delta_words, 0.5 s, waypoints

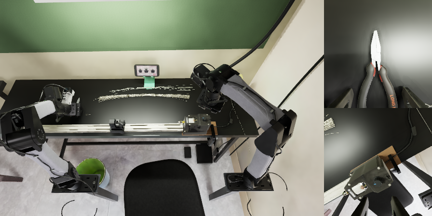R 200 714 423, 11 99 11, 86 -4 -51, 34. L -507 892 526, 3 88 47, 100 -3 -2, 71. Camera 909, -1 86 51, 100 2 0

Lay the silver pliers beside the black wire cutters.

R close 1 L up 88 away 1 tipaway 0 open 1
